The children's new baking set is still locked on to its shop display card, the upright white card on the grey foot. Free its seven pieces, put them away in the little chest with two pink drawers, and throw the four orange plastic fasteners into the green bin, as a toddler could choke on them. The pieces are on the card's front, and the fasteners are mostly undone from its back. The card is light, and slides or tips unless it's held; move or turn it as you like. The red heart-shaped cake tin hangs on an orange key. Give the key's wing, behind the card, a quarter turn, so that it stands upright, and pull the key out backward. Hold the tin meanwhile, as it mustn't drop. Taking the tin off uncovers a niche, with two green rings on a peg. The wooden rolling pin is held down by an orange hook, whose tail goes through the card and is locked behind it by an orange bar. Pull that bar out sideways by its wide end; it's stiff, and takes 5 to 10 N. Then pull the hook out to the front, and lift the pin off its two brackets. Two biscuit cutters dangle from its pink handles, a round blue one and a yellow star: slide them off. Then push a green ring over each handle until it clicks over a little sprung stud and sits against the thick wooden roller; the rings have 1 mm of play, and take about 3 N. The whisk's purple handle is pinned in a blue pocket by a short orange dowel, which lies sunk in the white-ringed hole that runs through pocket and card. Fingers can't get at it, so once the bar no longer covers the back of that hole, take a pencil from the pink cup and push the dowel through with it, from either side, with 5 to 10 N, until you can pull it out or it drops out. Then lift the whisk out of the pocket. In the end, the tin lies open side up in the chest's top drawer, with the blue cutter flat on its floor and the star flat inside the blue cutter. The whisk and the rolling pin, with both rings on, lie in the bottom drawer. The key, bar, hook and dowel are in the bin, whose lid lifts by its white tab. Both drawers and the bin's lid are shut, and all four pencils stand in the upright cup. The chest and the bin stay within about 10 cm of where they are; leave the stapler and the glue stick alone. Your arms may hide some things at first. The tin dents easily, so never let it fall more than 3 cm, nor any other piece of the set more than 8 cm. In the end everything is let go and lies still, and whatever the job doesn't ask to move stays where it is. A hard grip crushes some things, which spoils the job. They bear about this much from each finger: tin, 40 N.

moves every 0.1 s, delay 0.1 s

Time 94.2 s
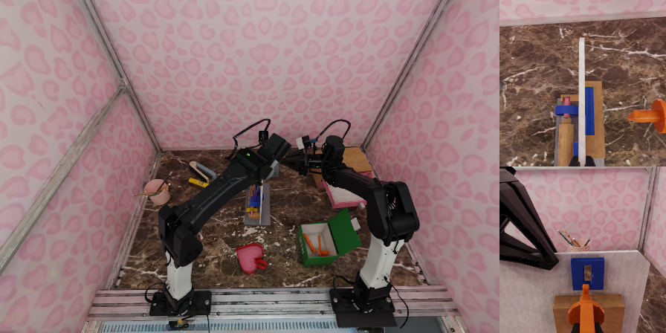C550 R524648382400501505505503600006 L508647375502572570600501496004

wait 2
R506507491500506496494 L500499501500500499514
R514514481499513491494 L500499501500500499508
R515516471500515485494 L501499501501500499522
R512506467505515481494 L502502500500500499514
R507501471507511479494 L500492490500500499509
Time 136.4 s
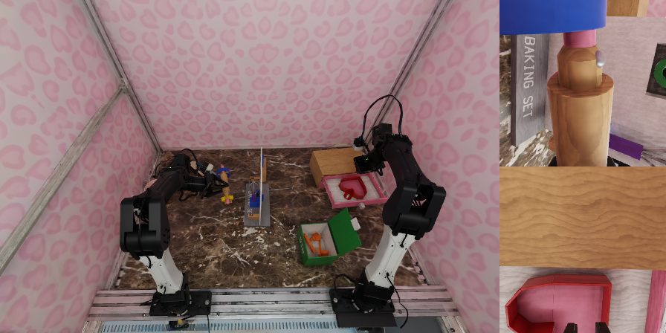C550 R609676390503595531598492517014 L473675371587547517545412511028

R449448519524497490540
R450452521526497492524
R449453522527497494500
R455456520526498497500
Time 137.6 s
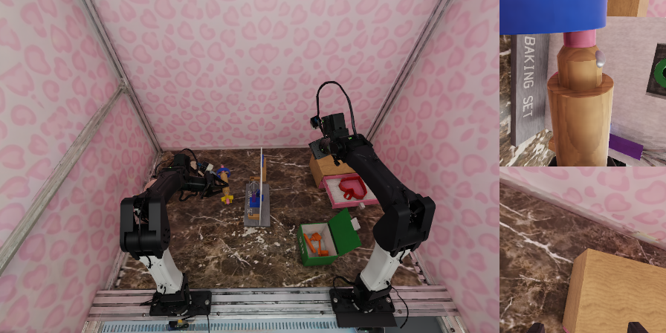C550 R565650402503569572592470526056 L473675371587547517545412511028

R472461503519500505500
R466458503520499506500
R470462501518499506500
R472461500518499507500
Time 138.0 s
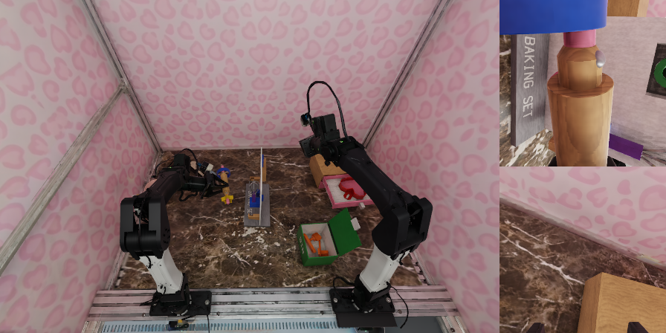C550 R554644403498561579591469526056 L473675371587547517545412511028

R472460499518500508500
R465457497519499509500
R472460497517499508500
R472460495517499509500
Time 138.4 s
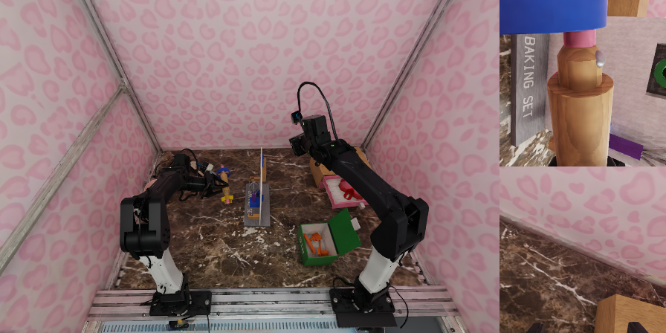C550 R543639403493552585591469527056 L473675371587547517545412511028

R473459494518500510500
R466457491519499511500
R472460492517499511500
R474458491517499512500
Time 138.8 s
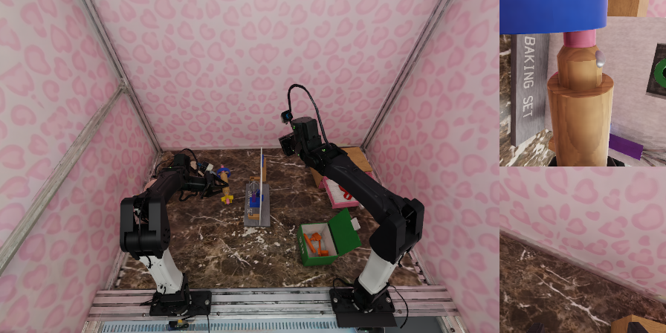C550 R532634401487543589591470528056 L473675371587547517545412511028

R474458490517499513500
R467457486517498514500
R474460487515499512500
R474460485515499513500
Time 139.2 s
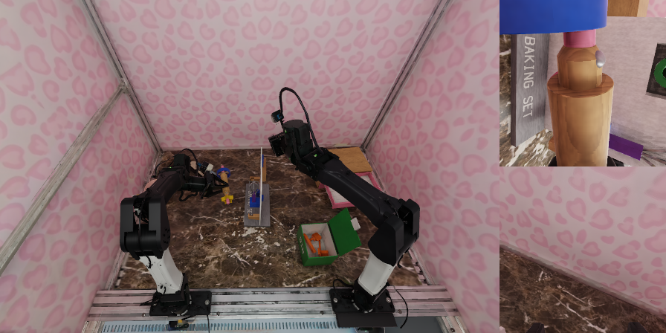C550 R522629399480533592592473530056 L473675371587547517545412511028

R475462485515500514500
R468462481515499516500
R476467484513499514500
R476468483513499515500
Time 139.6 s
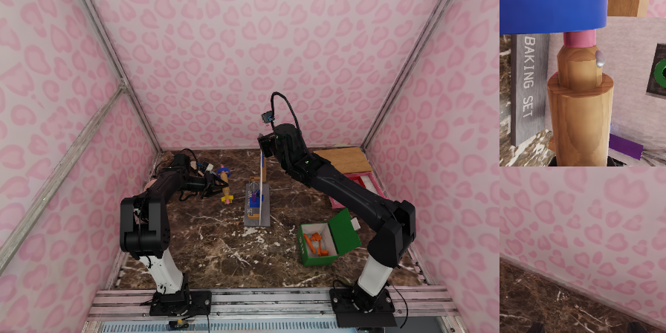C550 R511623394474523594592477531056 L473675371587547517545412511028

R476471483512499515500
R469471478512498516500
R475474481511498514500
R475479481510499515500
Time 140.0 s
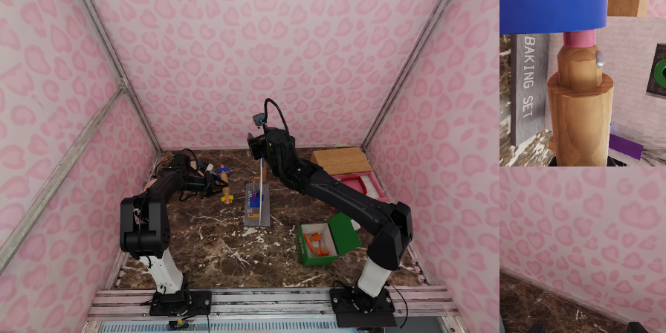C550 R501617388468512594593483534056 L473675371587547517545412511028

R475485481509499515500
R468486476509498516500
R474489481507499514500
R476492480506499515500
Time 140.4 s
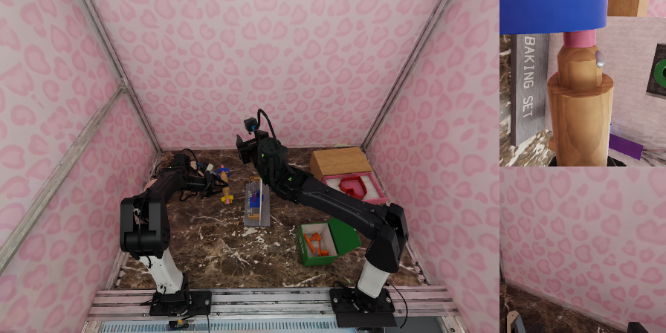C550 R492614381463502593592489537056 L473675371587547517545412511028

R477495478506500516500
R472496472506499517500
R477496477505499514500
R480501477504499514500
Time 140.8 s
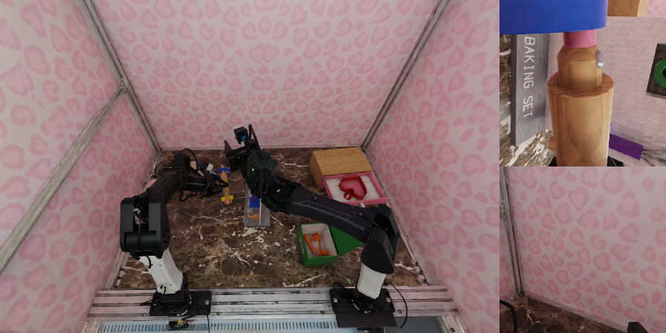C550 R482614374460495592592496539056 L473675371587547517545412511028

R483503476504500515500
R479507471503500516500
R481506476503500513500
R484512477502500512500
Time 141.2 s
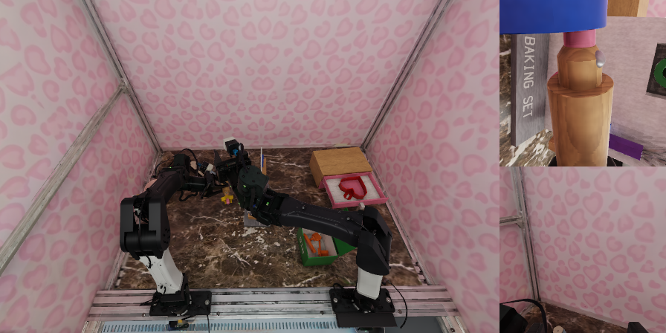C550 R475617366459489591591503542056 L473675371587547517545412511028

R489516479501502512500
R487522475500502513500
R489517478500501511500
R492522480500502510500
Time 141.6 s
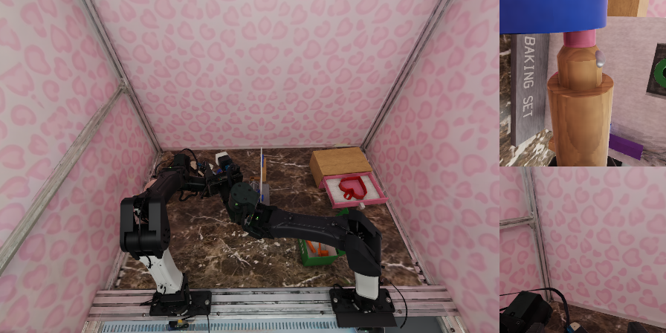C550 R468623359459487590590508542056 L473675371587547517545412511028

R497525483499503509500
R496531481499504509500
R496527484499503507500
R499529486498503506500
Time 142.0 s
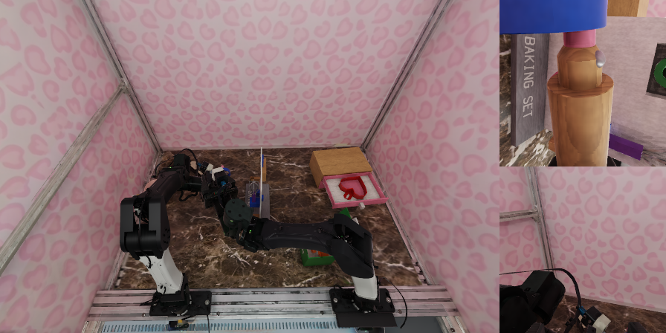C550 R465632353461487591591511541056 L473675371587547517545412511028

R504531488498504505500
R505536488498505505500
R504531489498504504500
R505534490498504502500
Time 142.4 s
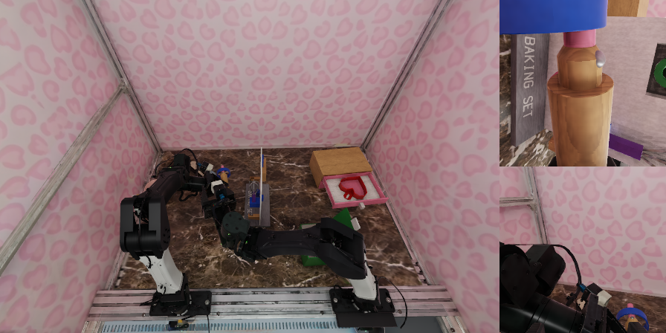C550 R464643350463489592592511538056 L473675371587547517545412511028

R510534492498505502500
R512539492497506501500
R509532493498505501500
R511534494498506500500
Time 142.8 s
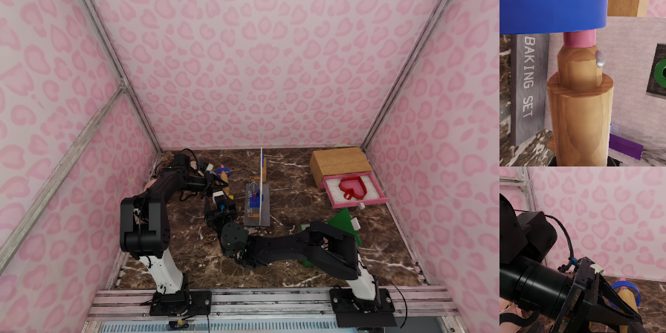C550 R466654348467492594594509534056 L473675371587547517545412511028

R514534495498506500500
R517538495498507499500
R515533495498506499500
R514528496498505499500
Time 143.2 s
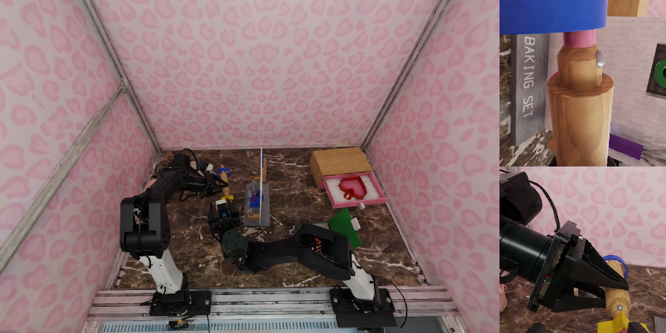C550 R469665347472496596596504529056 L473675371587547517545412511028

R515522496499505500500
R514520497499505501500
R513519497499504501500
R511517497499504500500
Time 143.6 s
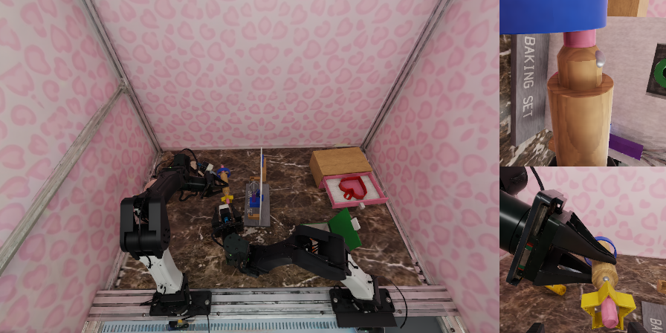C550 R472672347475499597597500525056 L473675371587547517545412511028

R510514497500503501500
R509512497500503502500
R509512497500502501500
R510512497500502501500
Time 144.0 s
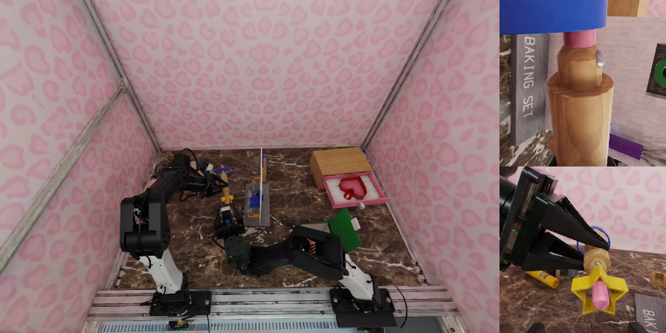C550 R473676347477500597597498523056 L473675371587547517545412511028

R509511497500502501500
R508509497
R506507497
R506505497
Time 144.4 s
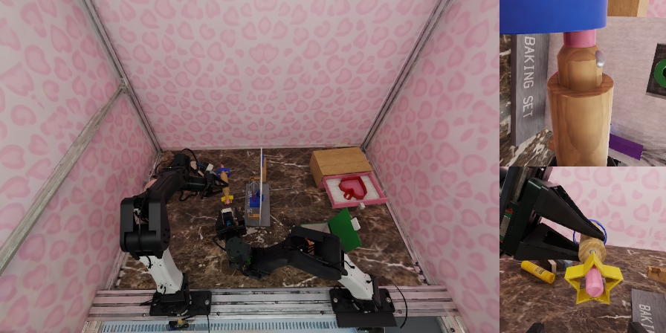C550 R475678347478500598598497522056 L473675371587547517545412511028

R505504497
R505504497
R505504497
R504503497
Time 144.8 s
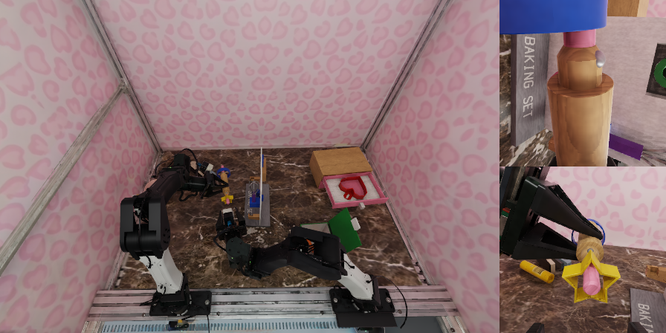C550 R475679347479500598598498521056 L473675371587547517545412511028

R502501498
hold
hold
hold
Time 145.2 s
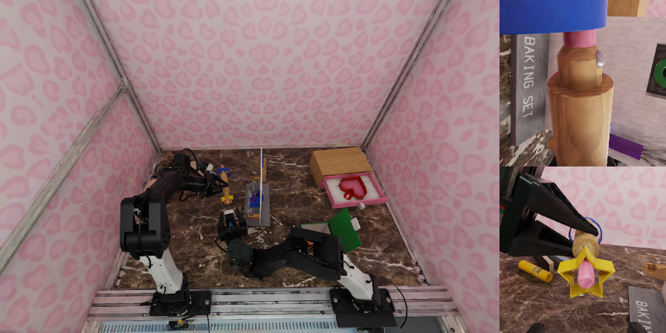C550 R476679347480500598598499520056 L473675371587547517545412511028

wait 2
R498501509499501499500
R497501516
R496501521
R496499519
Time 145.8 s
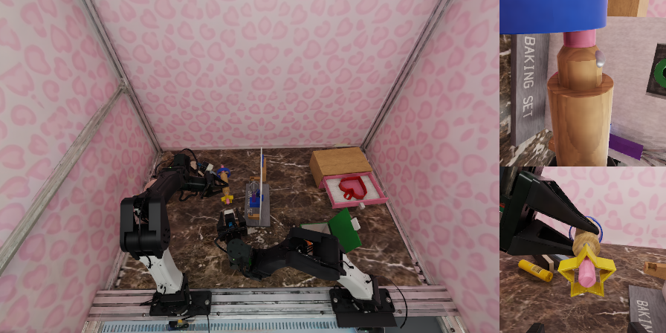C550 R476680347480500598598499520056 L473675371587547517545412511028

R496498519
R494498516
R493498515
R494498515499499499500
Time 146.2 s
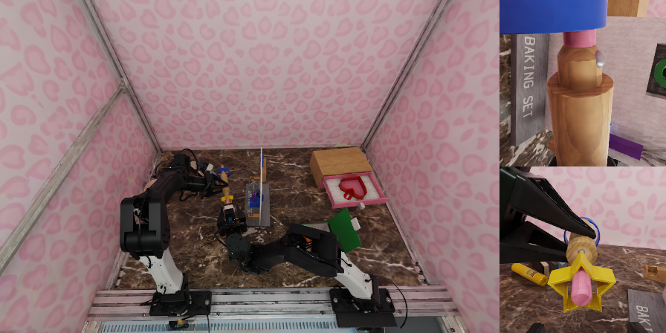C550 R476680352481500598598499519056 L473675371587547517545412511028

R494498515
R494498515
R494498515
R496499512
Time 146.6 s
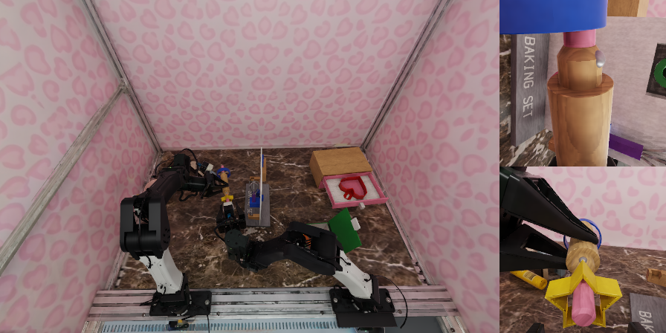C550 R475680355481501598598498519056 L473675371587547517545412511028

R496498509
R496497506
R496497506
R496497506
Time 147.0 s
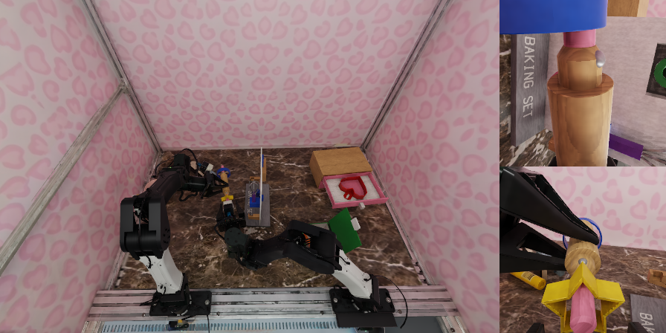C550 R475681356481501598598498519056 L473675371587547517545412511028

R496497506
R497497505
R499499504
hold
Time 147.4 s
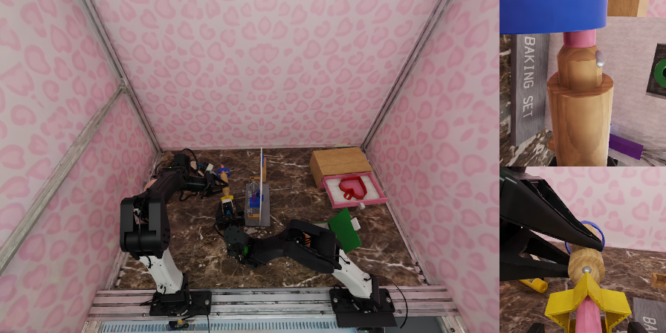C550 R474680357481501598598498519056 L473675371587547517545412511028

hold
hold
R500499500500501500462
R500499500500501500462
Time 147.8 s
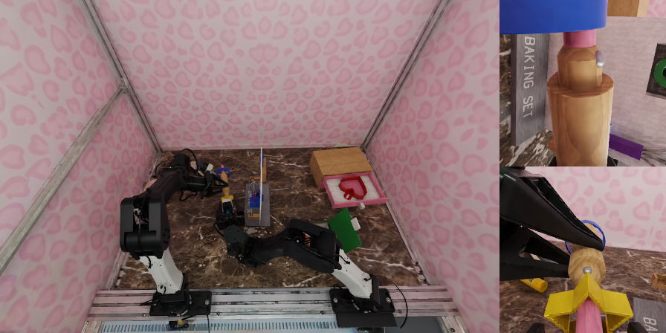C550 R474680357480502598598498520047 L473675371587547517545412511028

R501500500500501500479
R501500499500501500491
R501501499500501500491
R501501499500500500491
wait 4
R504499487 L500500500500500500490
R506498475
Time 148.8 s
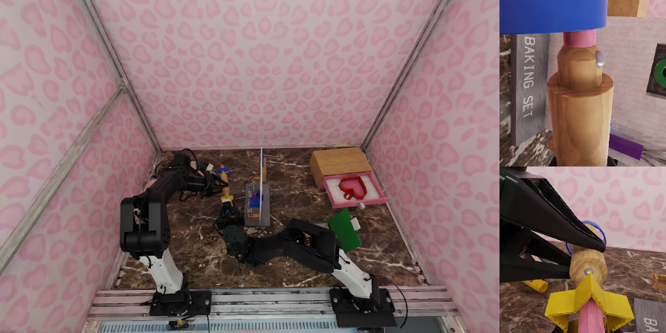C550 R474680357480502598598498520027 L473675371587547517545412511028

R509496465
R511495457
R505481460499499496490 L499498502
R499467466499497494490 L500497501
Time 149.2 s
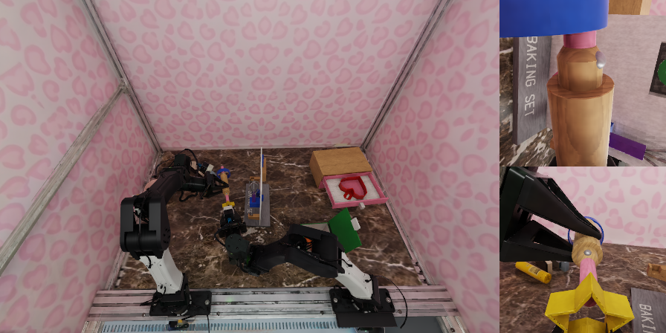C550 R475681349479502598598498521027 L473676371586548517546412512027

R497463478499497496490 L500497501
R499451490499496497490 L501498500
R500449496498495496490 L501498499
R498445497498493494490
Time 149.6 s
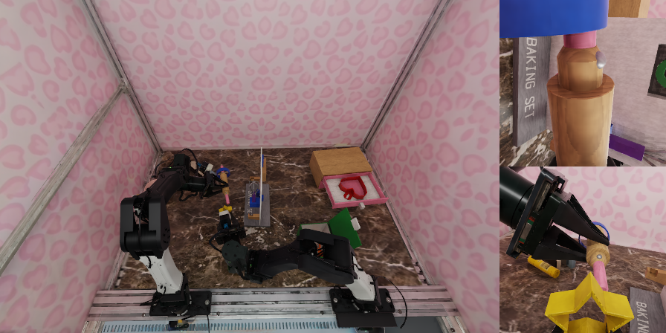C550 R474673342476504597597492524027 L472676371586547518546412511027

R497453498498494496490
R501453503497494497490
R505456507496493496490
R510451510495493496490
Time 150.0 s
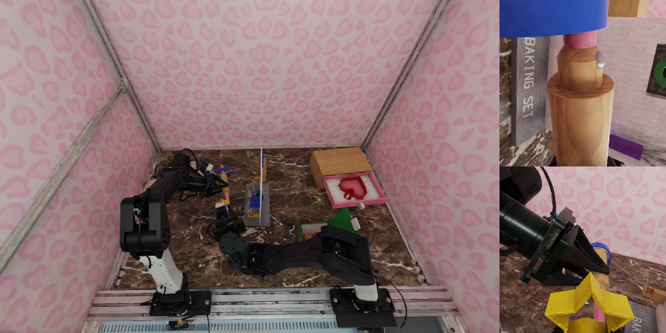C550 R473661342471508595595488530027 L473675371587547517545412511027

R509455508496495499490
R513456510496495500490 L500502497502503503490
R517461513495495499490 L499504494504507506490
R522461517493496499490 L498505492506510509490
